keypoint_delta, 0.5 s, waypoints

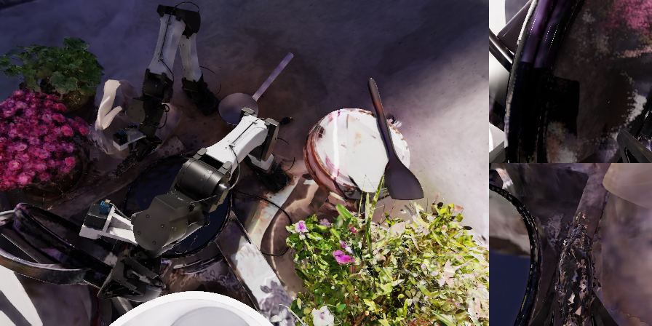R -364 792 426, -46 66 -59, -79 -1 61, 33. L -239 521 45, -80 40 -45, -18 56 81, 95. Camera 943, 0 89 45, 100 0 0

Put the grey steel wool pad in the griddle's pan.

R562493448557493483551495449
